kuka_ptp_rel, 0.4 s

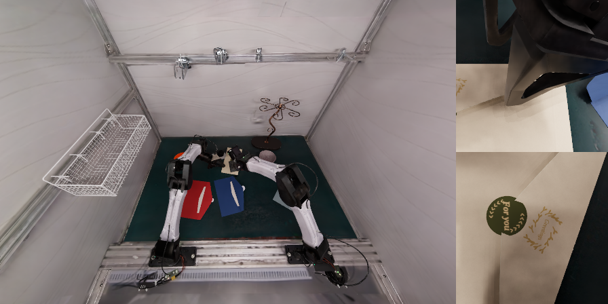R joints 37 134 103 -30 15 24, 472 -4 28, 54 7 -84, 15 -99 2, 61. L joints -8 154 131 -69 58 95, 471 85 34, -16 -83 -53, -98 20 -2, 0. Camera -55 59 801, 64 -1 -77, -2 -100 0

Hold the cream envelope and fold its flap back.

R: PTP_REL {A1 -0.02, A2 1.01, A3 0.18, A4 -0.05, A5 -0.37, A6 0.20}
R: GRIP(60.3)
L: PTP_REL {A1 0.05, A2 1.08, A3 -0.31, A4 0.79, A5 0.02, A6 0.43}
